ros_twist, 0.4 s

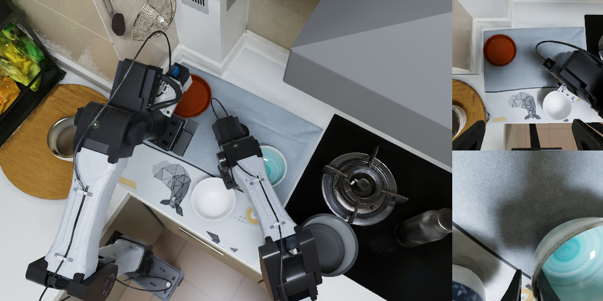R 323 119 44, 16 -4 -99, 78 -61 15, 18. L 271 268 315, 48 -2 -88, -1 -100 2, 92. Camera 42 7 1055, 29 17 -94, 51 -86 0

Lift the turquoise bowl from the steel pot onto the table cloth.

right_twist: {linear: {x: 0.001, y: 0.002, z: 0.007}, angular: {x: 0.01, y: -0.01, z: 0.00}}
right_gripper: {position: 0.018}
left_twist: {linear: {x: 0.000, y: 0.000, z: 0.000}, angular: {x: 0.00, y: 0.00, z: 0.00}}
left_gripper: {position: 0.092}
